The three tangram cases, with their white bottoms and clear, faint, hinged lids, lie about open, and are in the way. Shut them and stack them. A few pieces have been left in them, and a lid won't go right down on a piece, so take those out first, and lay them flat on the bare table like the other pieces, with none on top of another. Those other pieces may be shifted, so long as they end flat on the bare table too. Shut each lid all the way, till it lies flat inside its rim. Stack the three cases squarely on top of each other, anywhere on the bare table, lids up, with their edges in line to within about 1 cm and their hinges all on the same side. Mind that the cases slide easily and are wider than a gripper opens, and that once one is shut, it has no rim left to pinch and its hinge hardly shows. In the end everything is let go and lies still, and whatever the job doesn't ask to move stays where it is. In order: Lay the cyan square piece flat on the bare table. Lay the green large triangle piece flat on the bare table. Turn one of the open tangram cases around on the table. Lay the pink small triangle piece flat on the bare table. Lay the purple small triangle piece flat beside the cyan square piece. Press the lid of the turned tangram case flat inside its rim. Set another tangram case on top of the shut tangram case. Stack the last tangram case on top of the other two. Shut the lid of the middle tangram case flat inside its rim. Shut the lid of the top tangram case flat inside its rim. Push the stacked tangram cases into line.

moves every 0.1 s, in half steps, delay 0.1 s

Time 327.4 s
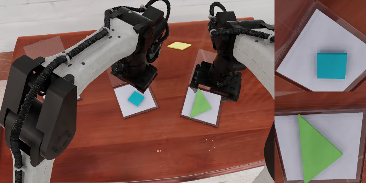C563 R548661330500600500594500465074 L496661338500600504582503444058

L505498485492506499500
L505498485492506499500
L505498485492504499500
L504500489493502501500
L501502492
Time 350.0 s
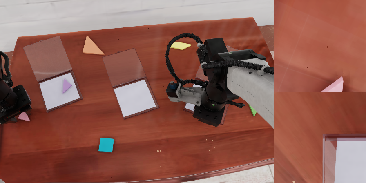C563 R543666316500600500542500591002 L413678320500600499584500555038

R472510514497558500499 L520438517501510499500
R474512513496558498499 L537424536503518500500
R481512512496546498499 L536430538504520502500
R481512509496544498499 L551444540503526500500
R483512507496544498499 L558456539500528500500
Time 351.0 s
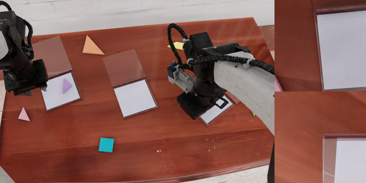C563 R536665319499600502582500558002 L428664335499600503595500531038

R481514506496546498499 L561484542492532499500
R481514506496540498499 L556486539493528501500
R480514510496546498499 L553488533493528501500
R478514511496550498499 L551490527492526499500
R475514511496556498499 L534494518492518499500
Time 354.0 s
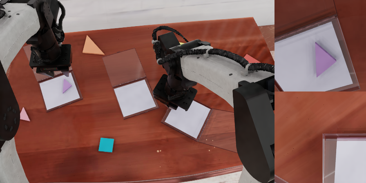C563 R522674327498600501587502450002 L442661346500600499600500506038

R500518497
R501506504
R503500503
R503498503
hold
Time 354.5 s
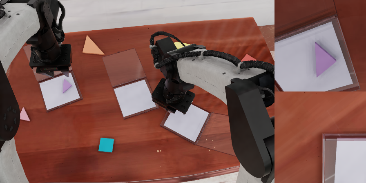C563 R521677326499600499586500450002 L442661346500600499600500506038

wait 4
R501498501501500499519
R503500500501500499519
R503498500501500499514
hold
hold
hold
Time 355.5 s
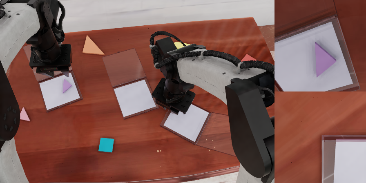C563 R522678326500600499586500450020 L442661346500600499600500506038

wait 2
R500472500
R500446500
R504418496504500504540
R507390496509502510540
R510380496513502512540
R515380492514502519535
R519388486514504525525
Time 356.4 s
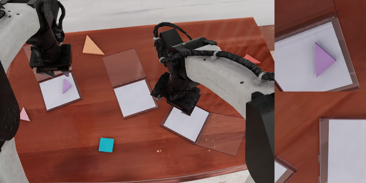C563 R523666326498600505586505449077 L442661346500600499600500506038

R522390480515504529508
R527398471516500534500
R534410460516498536500
R530434455511496533500
R537450451511494533500
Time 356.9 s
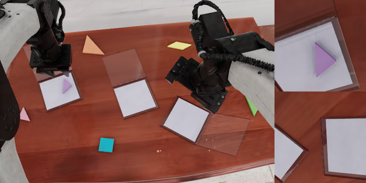C563 R531647324484596522580526445093 L442661346500600499600500506038

R540462449513492536500
R543468449515492535500
R543472452518490535500
R540476454522486537500
R546482452522486537500
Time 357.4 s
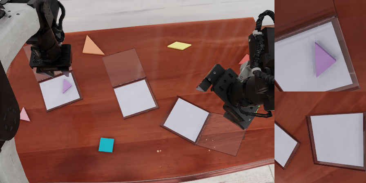C563 R545642316471591531571542444093 L442661346500600499600500506038

R519482464519484528500
R515480466524482530500
R521482463526482533500
R541484456527488537500
R537496457529486539500 L501518499
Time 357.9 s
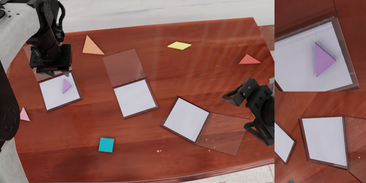C563 R558643309460583540562556446093 L442661346500600500600500506038

R527510461531482542500 L501538499
R518520466531482542500 L502552496
R504524478532484536500 L502566487
R495520491532486528500 L502566487
R490516498530490522500 L502560490
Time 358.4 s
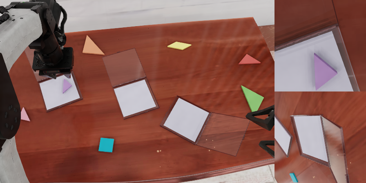C563 R569651300445570545551571452093 L442667347500600501600500506038

R493508504527494519500 L502550490
R496506511523498514500 L502540490
R496504517522500510500 L502534487
R495502518521500508500 L501530486
R495500518518502508500 L501530483
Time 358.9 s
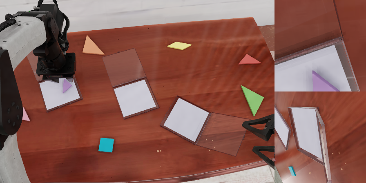C563 R568657299439564546549577458093 L442673348500600502600500506038

R497500518518502508500 L503530482493502501500
R497500518515504508500 L501530480493502501500
R495500518515504508500 L501530480493502501500
R495496518515504508500 L501526477493500501500
R496490517514504509500 L501522480493500501500
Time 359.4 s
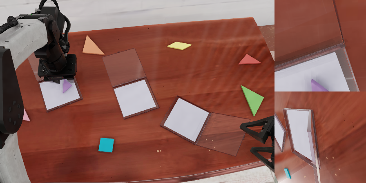C563 R568661299439564547550577459093 L442675349500600503600500506038

R496486517513504512500 L501520480493502501500
R495484515513504512500 L501518480493502501500
R495482515513504512500 L501518477493502501500
R495480515512504511500 L501518477493500501500
R496482514511504509500 L501514480493500501500
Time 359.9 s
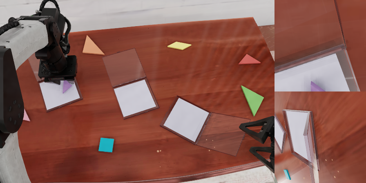C563 R568661299439563548549578460093 L442676348500600502600500506038

R496484511509504508500 L499506490
R498488507507502505500 L499502496
R497492503 L499502496
R497496500 L499502496
L499502496
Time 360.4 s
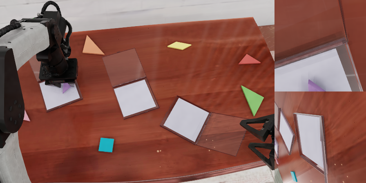C563 R568659301438559552546581464093 L443677346500600500600500506038

L499502496
hold
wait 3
R468500507497484503500 L499500499500500500461
R441498515497466503500 L499500499500500500461
R448500514499470501500 L499498499500500500475
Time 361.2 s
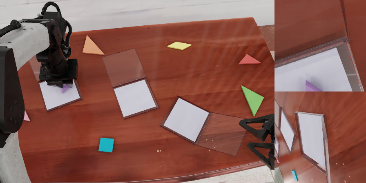C563 R565659301435558549547581465093 L443678346500600500600500506025

R474498510497482500500 L499498499500500500475
R497496508 L499498499500500500475
R487474501
R474452491
R460430500498500491500
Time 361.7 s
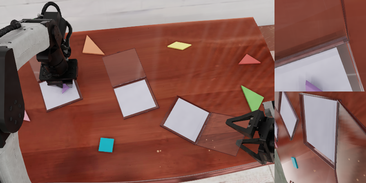C563 R559659302429558540550582470093 L443678346500600500600500506025

R455416510495502488500
R468438512493504493500
R477452534488508489500
R476464551484510485500
R481468554487506482500
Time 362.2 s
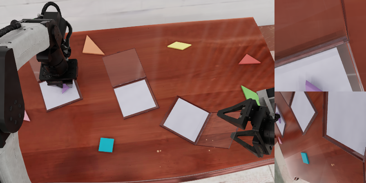C563 R550647304430562536554579469093 L443678346500600500600500506025

R483476566493512471500
R477488574494514466500
R479494567496512466500
R478500575501516462500
R478512581502518460500
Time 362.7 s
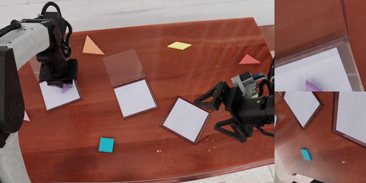C563 R538645309435573523563568462093 L443678346500600500600500506025

R471518585501516459500
R469530586502516460500
R473542585504520459500
R471546579505518461500
R469548580508518461500
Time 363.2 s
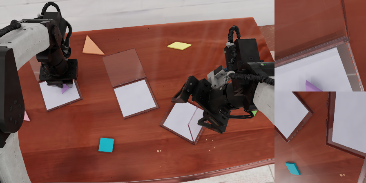C563 R528654314451587511576549457093 L443678346500600500600500506025

R469548586511518461500
R469546586514516464500
R484526578517516474500
R490520576520516480500
R493516573521516484500
